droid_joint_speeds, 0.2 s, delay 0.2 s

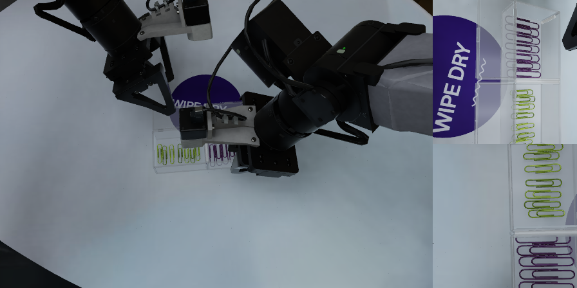R joints 42 99 66 -41 -20 -46, 226 -20 65, -6 43 -90, 100 2 -5, 30. L joints -22 126 107 -81 37 62, 324 75 91, -36 -49 -80, -90 -5 44, 78. Camera 55 18 567, 36 -2 -93, -4 -100 0

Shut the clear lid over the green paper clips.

[-0.01, 0.01, -0.01, 0.01, -0.02, 0.00, 0.68, 0.00, -0.01, -0.01, 0.00, 0.00, 0.00, 0.16]
